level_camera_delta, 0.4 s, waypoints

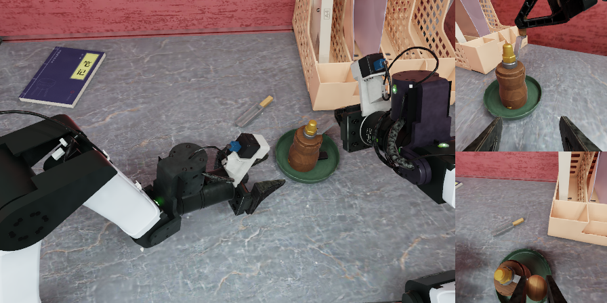R 208 556 460, -30 55 78, 95 7 31, 18. L 76 623 383, 88 20 42, 43 -1 -90, 60. Camera 714, 0 83 56, 100 0 0

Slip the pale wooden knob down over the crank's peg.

R501505486498499500482 L500500500500500500501
